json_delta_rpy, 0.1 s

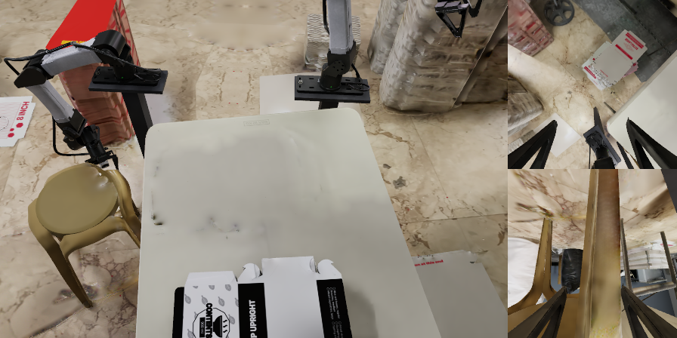R 101 -454 343, 64 43 -64, -53 85 4, 72. L 113 562 1055, 28 40 -87, 82 -57 1, 92. Camera 957 133 1597, -59 -3 -80, -6 100 1

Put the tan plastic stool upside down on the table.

{"right": {"position": {"x": -0.3, "y": 1.0, "z": 0.0}, "rotation": {"roll": 0.0, "pitch": 0.2, "yaw": 0.1}, "grip": 0.31}}
